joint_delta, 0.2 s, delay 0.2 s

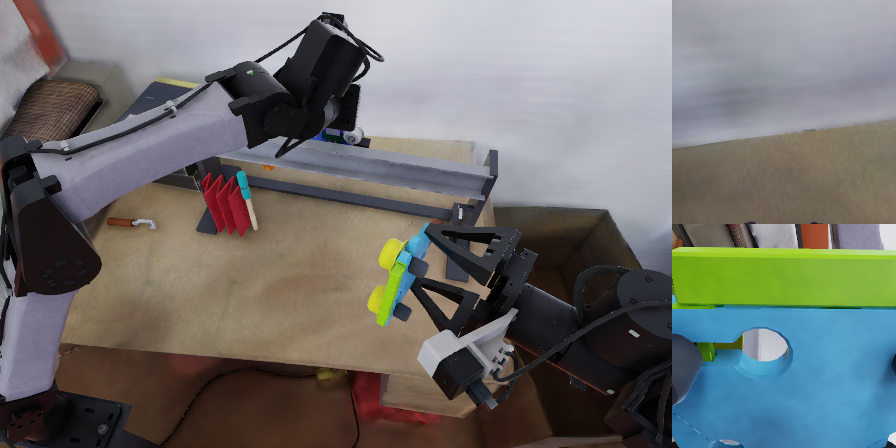R joints 51 53 34 17 -12 -81, 187 -98 293, 43 90 -3, 17 -5 98, 81. L joints -44 126 126 -37 -35 -24, 492 56 255, 87 -5 -50, -6 -100 -1, 24. Camera -49 -39 673, 57 10 -81, 17 -99 0

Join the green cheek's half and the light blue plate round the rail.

R500500500500500500486 L495519521475495488486
